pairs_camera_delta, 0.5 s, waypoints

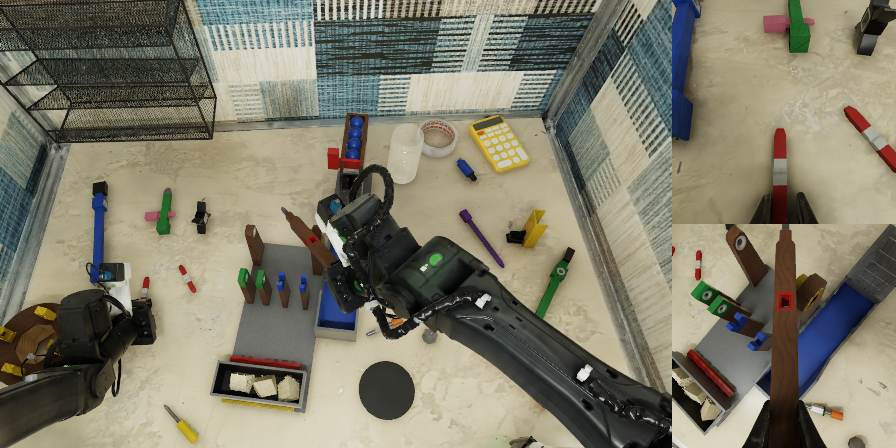R 10 76 692, -36 9 93, 83 -42 36, 18. L -361 150 852, -1 -29 96, 100 -4 0, 19. Camera 827, -1 -49 -87

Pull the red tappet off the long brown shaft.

R: position x=+0 y=+0 z=+0 grip=-18 | L: position x=+1 y=+16 z=-11 rotation rx=-3.1 ry=-0.6 rz=-0.3 grip=-3
